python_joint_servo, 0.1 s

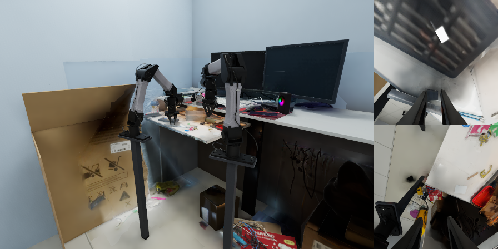R joints 44 91 81 -78 0 -51, 199 -106 158, -1 2 -100, 100 10 0, 42. L joints -13 109 68 -48 1 -51, 326 240 13, 1 -1 -100, 62 -79 1, 23. Camera -828 -527 450, 83 46 -31, 48 -88 -2
right.servo_j([0.773, 1.593, 1.405, -1.356, -0.007, -0.890])
right.gripper.move(0.042)
left.servo_j([-0.219, 1.904, 1.186, -0.830, 0.024, -0.884])
left.gripper.move(0.023)

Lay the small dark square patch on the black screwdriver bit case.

left.servo_j([-0.218, 1.919, 1.193, -0.839, 0.019, -0.882])
left.gripper.move(0.013)
